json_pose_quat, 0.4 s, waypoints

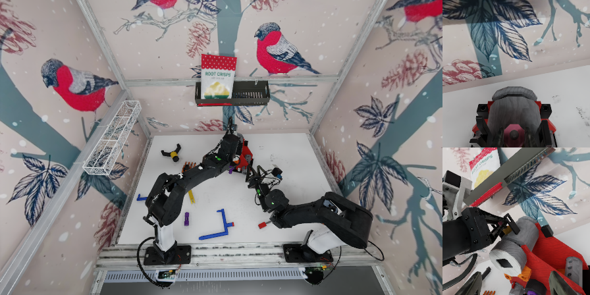R 312 -89 227, 97 22 14, 26 -80 -55, 60. L 469 -7 250, 90 -25 -35, -27 -96 1, 16. Camera -124 54 897, 64 1 -77, -1 -100 -2
{"right": {"position": [0.312, -0.089, 0.227], "rotation": [0.296, -0.646, 0.119, -0.694], "gripper": 0.060}, "left": {"position": [0.469, -0.007, 0.250], "rotation": [0.081, 0.814, -0.107, 0.566], "gripper": 0.016}}

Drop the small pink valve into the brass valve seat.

{"left": {"position": [0.469, -0.008, 0.247], "rotation": [0.080, 0.815, -0.108, 0.564], "gripper": 0.000}}
